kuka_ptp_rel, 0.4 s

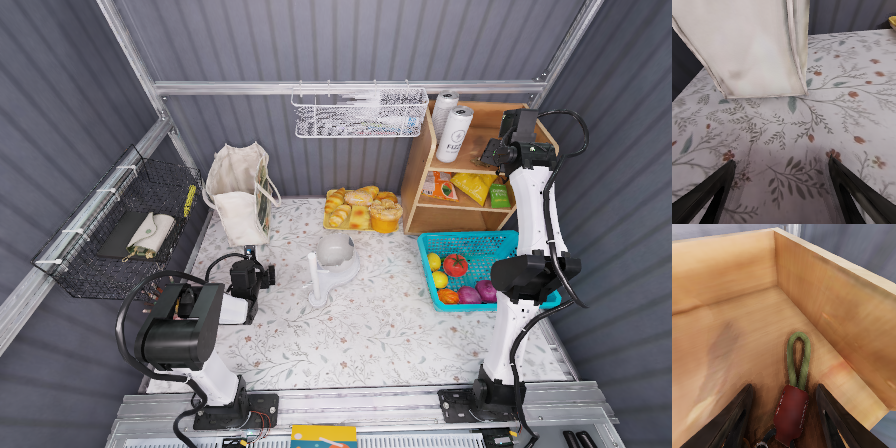R joints -7 130 154 -59 25 16, 564 -444 335, 69 -50 -52, -59 -81 0, 63. L joints -1 100 26 42 -8 1, 396 324 24, 85 14 -52, 10 -99 -10, 90. Camera -59 55 792, 64 -1 -77, -2 -100 -1

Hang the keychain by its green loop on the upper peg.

R: PTP_REL {A1 -0.03, A2 -0.38, A3 -0.82, A4 0.61, A5 0.11, A6 -0.19}
R: GRIP(57.2)
